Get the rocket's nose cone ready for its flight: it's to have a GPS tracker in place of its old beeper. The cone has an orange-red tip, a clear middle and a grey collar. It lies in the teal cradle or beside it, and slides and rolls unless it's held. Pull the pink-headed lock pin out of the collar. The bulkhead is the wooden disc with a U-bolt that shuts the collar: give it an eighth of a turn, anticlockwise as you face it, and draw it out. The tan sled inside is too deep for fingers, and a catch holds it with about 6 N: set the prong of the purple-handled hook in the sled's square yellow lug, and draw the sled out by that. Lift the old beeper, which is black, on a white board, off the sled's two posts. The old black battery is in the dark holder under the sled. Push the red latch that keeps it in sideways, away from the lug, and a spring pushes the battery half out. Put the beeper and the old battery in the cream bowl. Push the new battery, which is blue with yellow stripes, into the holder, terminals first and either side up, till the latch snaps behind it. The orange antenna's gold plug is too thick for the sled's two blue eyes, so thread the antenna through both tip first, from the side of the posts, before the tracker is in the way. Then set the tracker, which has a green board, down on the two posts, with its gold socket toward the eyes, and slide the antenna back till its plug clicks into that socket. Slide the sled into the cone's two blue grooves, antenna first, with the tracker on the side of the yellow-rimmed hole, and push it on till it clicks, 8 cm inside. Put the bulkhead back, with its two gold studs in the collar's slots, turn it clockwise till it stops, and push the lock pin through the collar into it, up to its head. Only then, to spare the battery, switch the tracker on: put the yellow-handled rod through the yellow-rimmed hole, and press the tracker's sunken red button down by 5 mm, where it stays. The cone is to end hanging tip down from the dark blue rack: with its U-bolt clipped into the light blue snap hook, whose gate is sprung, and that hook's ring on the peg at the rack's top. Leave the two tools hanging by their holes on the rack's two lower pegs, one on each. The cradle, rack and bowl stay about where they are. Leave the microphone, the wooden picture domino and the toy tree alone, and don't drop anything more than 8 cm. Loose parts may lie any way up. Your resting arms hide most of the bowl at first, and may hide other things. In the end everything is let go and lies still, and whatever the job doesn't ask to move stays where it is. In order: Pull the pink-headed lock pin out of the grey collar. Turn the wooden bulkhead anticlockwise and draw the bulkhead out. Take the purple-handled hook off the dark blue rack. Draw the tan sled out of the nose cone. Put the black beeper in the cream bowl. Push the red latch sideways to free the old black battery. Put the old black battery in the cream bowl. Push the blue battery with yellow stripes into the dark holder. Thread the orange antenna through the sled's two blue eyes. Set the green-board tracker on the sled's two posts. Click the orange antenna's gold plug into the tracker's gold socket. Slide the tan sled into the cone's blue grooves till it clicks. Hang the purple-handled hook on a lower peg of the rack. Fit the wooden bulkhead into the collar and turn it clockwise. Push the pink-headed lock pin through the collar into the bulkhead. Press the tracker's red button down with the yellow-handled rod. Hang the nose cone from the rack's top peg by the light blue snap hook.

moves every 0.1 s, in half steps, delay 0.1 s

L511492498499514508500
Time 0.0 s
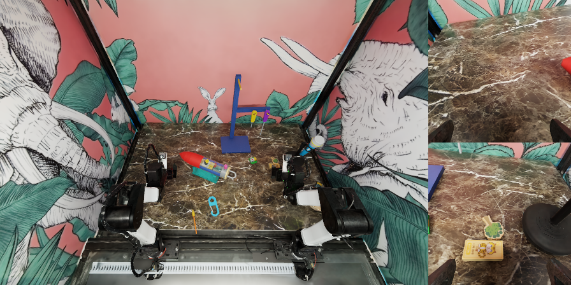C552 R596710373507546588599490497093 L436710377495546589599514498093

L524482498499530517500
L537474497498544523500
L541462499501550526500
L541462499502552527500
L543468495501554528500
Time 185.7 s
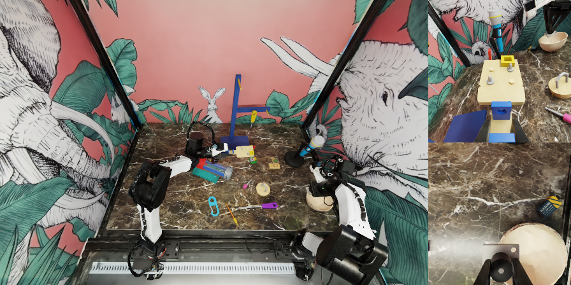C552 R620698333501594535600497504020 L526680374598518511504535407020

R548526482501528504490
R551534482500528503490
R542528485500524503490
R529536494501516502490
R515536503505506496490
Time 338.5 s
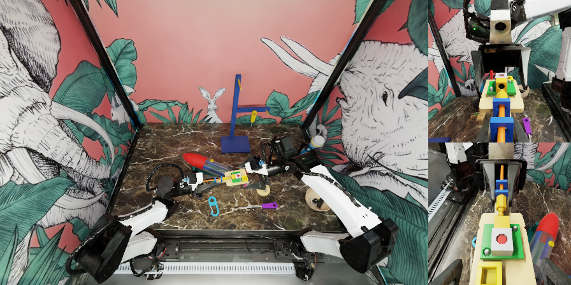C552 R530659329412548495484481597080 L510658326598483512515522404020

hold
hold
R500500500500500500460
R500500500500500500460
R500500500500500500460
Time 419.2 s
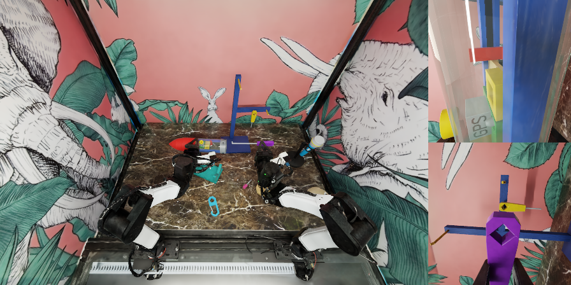C552 R560664375507493600504600507021 L484675383521511597507599487070

R520528496492498491490 L501494502
R519528497492500491490 L501494502
R510530496491500492490 L500494500
R507528496491500492490 L500494500
R505526496491498492490 L500496500
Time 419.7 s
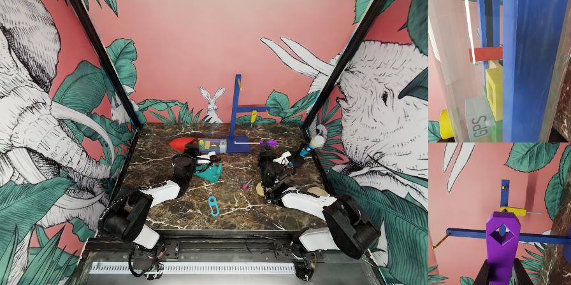C552 R563664375507493599504600507021 L484675384521511597507599487070

R505528496491500492490
R505530496491500492490
R505530496491500492490
R503528497492500491490
R502516499495500494490
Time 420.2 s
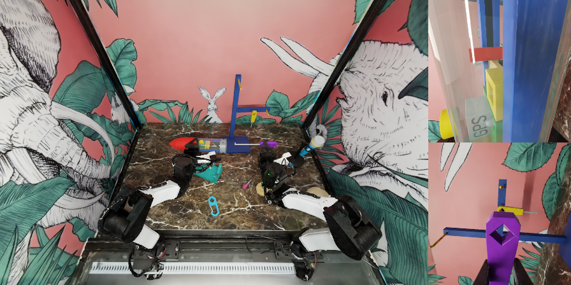C552 R563666375506495600505600505021 L484674384521510597508599488070

R500506500
hold
hold
hold
hold
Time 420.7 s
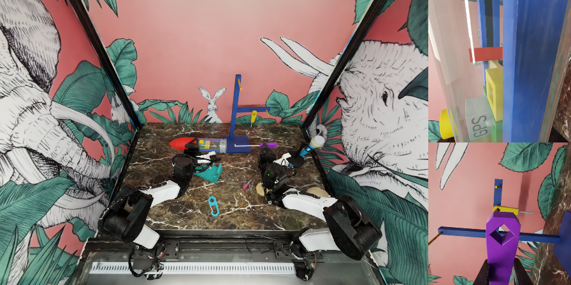C552 R563667375506496600507600503021 L484674384521510597508599488070

R503494516504498483490
R505488530507498468490
R508488540506498455490
R504484544505496451490
R501474544509494450490
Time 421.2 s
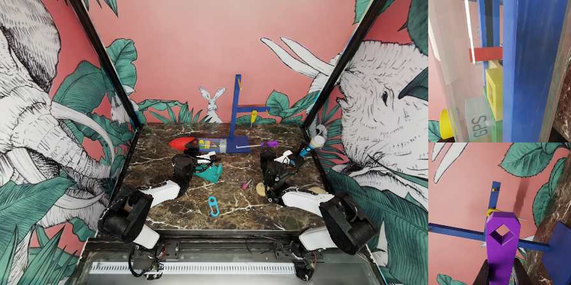C552 R566670378506498600523597501021 L484674384521510597508599488070

R501472544511494448490
R501478544511494448490
R500480543510496447490
R501476541511496448490
R501474541512496447490
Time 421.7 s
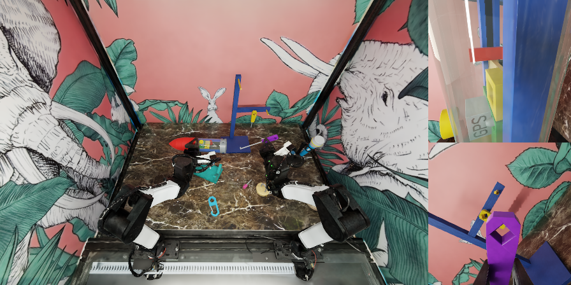C552 R569670386503497600554584501021 L484674384521510597508599488070

R503476543512496447490
R504478544512496447490
R504478544512496447490
R503478543512496447490
R503478543512496447490
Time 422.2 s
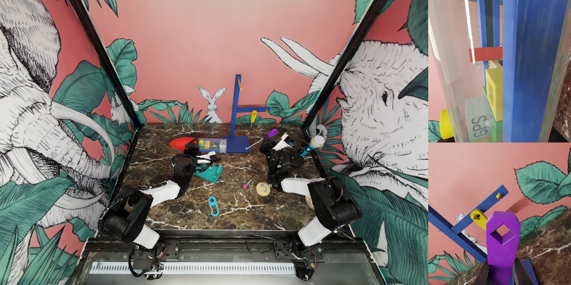C552 R572671393499496600579562503021 L484674384521510597508599488070

R503480543512498447490
R505480543514498446490
R505482543514498446490
R505482543514498446490
R505482543514498446490
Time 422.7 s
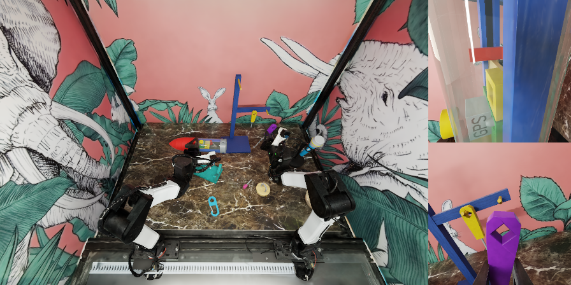C552 R574672401496495600595532505021 L484674384521510597508599488070

R505482543515498447490
R505482543514498449490
R501488544510498460490
R500492543508498469490
R497498539503498479490
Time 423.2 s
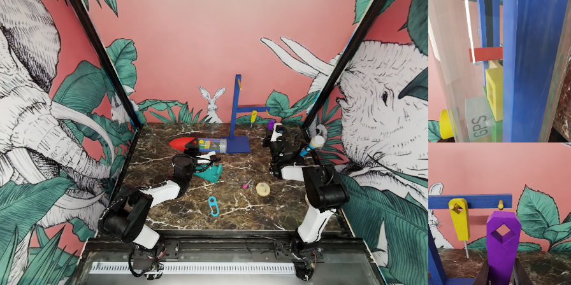C552 R577672408493493600600501507021 L484674384521510597508599488070

R498504531501498486490
R498502528502500493490
R497500527
R498498528
R498494528504500505490
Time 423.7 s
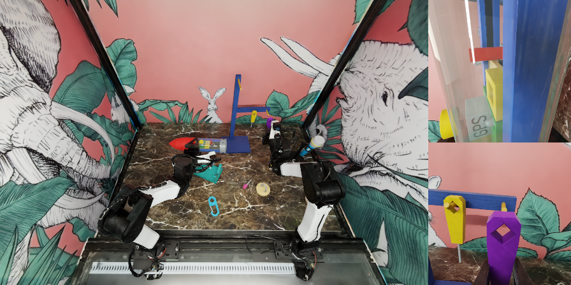C552 R577673413492493599599492507021 L484674384521510597508599488070

R498494528504500505490
R501494526502500506490
R500498518
R500498513
R499498511
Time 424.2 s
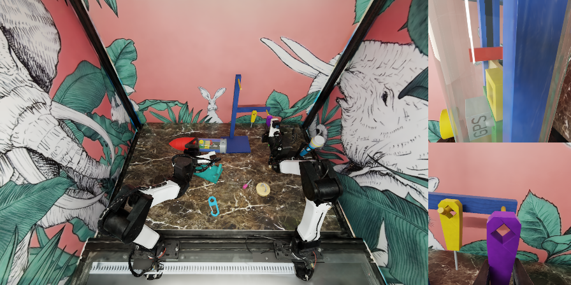C552 R577672416492493599599492507021 L484674384521510597508599488070

R499498511
R499498511
R499498508
R500498506
R500496503
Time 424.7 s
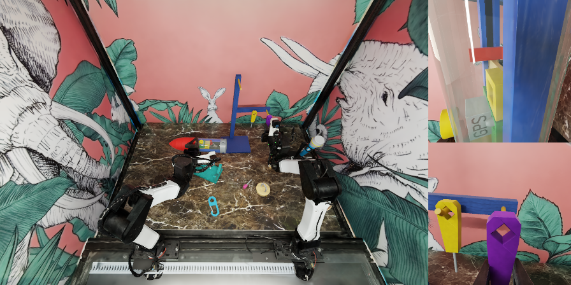C552 R576672417492493599600493507021 L484674384521510597508599488070

R500496503
hold
hold
hold
hold
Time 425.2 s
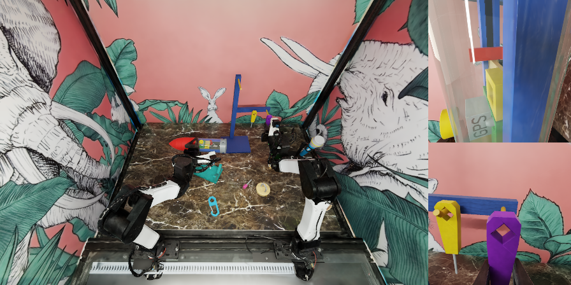C552 R576673417492493599600494507021 L484674384521510597508599488070

R502496499
R501498504501502502490
R504500510
R502500514500504503490
R500500516
R500498516
R500502513498502501490
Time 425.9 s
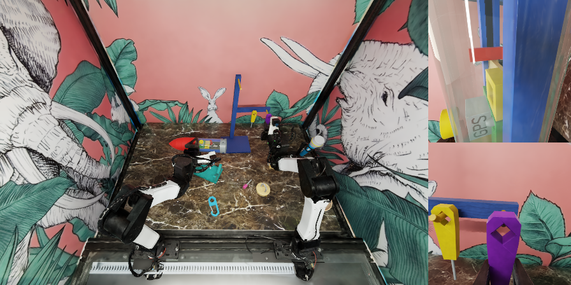C552 R576672419492491599600495507021 L484674384521510597508599488070

R501508507
R500512503
R501512502
R501510502
R501510502
R501510502
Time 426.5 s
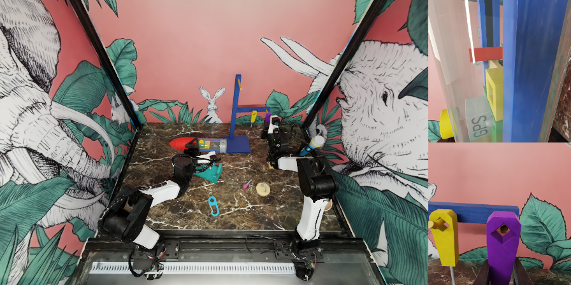C552 R576671421492491599600496507021 L484674384521510597508599488070

R501506502
R500504500
hold
hold
hold
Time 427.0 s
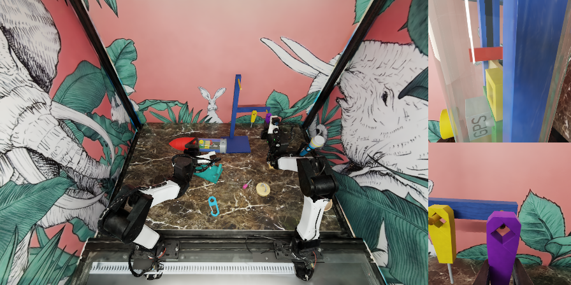C552 R577672421493492599600496506021 L484674384521510597508599488070

R500500506
R499504511
R498504513
R498504513499498498490
R498502513
R497502515
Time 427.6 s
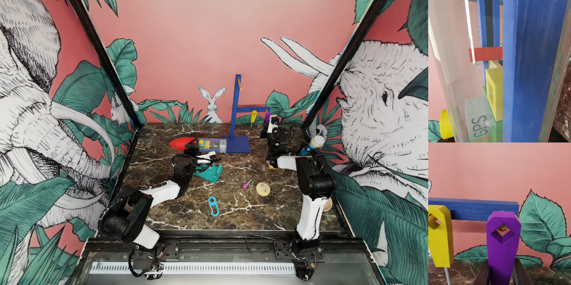C552 R576673423494492599600496506021 L484674384521510597508599488070

R496506517
R496506517
R496506517
R496504514
R497502515
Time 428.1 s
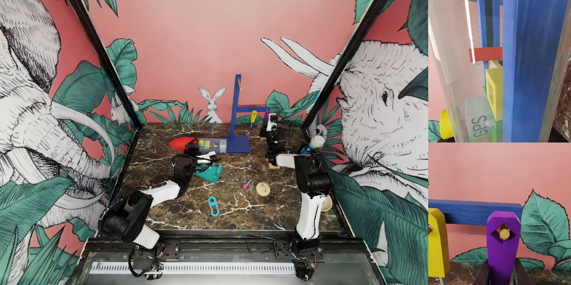C552 R576673426494492600600496506021 L484674384521510597508599488070

R497502515500496500490
R498502513
R500506506
R501510502500498500490
R503508500
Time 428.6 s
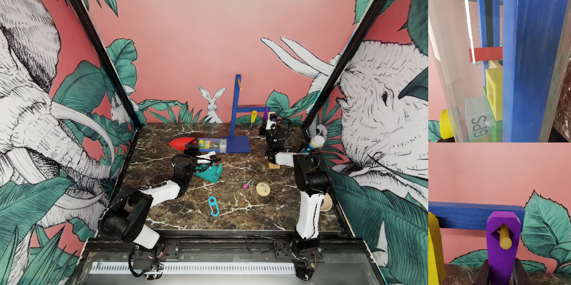C552 R576673429494492600600496506021 L484674384521510597508599488070

R502506499
hold
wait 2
R499500498502498499526
R499500498502498499526
R502500499502498499522
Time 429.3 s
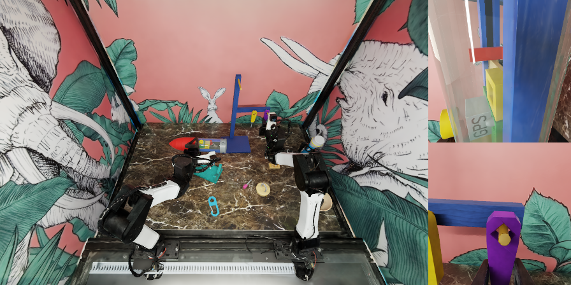C552 R576674429494493600600496506034 L484674384521510597508599488070

hold
R499504498
R496506498
R496506498
R496506498
